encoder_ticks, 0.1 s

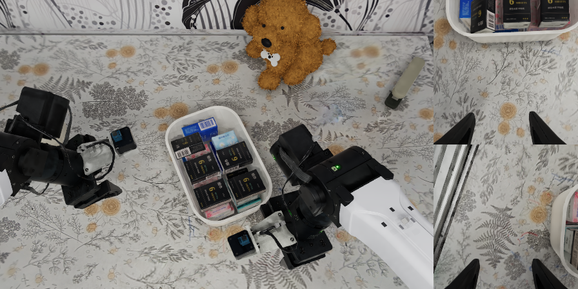R joints 29 89 69 -70 -18 -83, 203 -130 128, -15 27 -95, 92 39 -4, 59. L joints -12 90 66 -48 23 51, 318 167 129, 21 -43 -88, -92 -39 -3, 60. Camera 52 -39 808, 44 2 -90, 2 -100 -1
2381,3058,2830,1246,1840,1099,59,1906,3072,2804,1503,2314,2624,60

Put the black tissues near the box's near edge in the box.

2386,3038,2814,1271,1841,1111,59,1906,3072,2804,1503,2314,2624,60
